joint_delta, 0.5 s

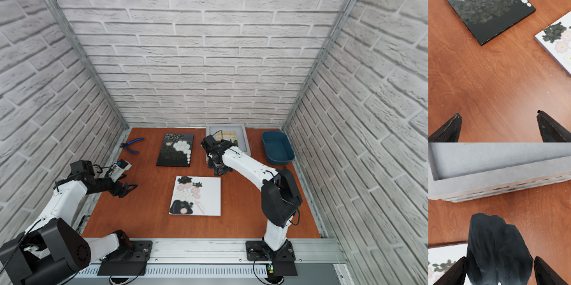R joints 37 107 88 -57 17 44, 353 -101 123, 35 -10 -93, -17 -98 4, 74. L joints 31 73 47 -47 36 62, 264 343 124, 50 -38 -78, -60 -80 1, 82. Camera -45 -57 802, 63 -1 -78, 0 -100 1

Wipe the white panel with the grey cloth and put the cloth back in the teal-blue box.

R384448470537446345494 L500500500500500500501
